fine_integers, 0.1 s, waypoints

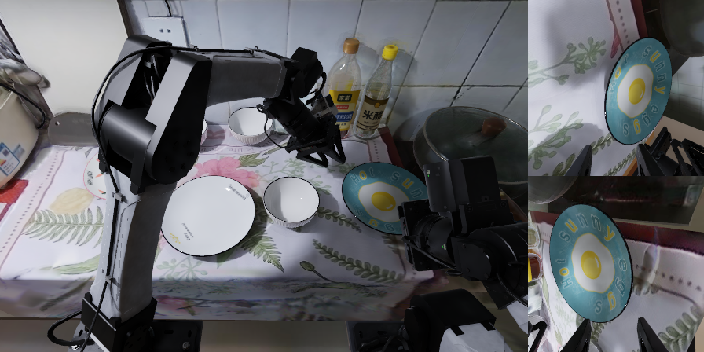R 172 -239 90, 59 -12 -80, -81 -14 -57, 42. L 332 -126 91, -14 -64 -75, -35 -68 65, 40. Camera -88 14 544, 64 1 -77, 0 -100 -1
17182,-23904,8963,-20120,18140,-7732,4226,33249,-12581,9098,23692,-4966,-112,4012

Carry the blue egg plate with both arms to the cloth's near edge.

17282,-24339,8107,-18855,19078,-8143,4168,33316,-14282,7967,23293,-5019,-243,3922
